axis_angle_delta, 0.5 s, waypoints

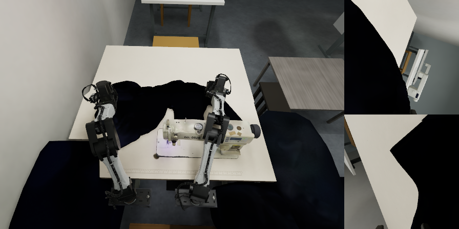R 673 -274 99, 81 13 -57, -58 15 -80, 33. L 581 345 179, 88 27 -39, 29 34 89, 8. Camera -83 -32 953, 52 0 -85, 2 -100 2

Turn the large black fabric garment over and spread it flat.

right position: 0.5 0.5 4.8; rotation: -0.33 -0.92 0.19 6.6; gripper: 3.4
left position: 1.5 0.5 -2.4; rotation: -0.07 1.00 0.00 5.2; gripper: 0.0
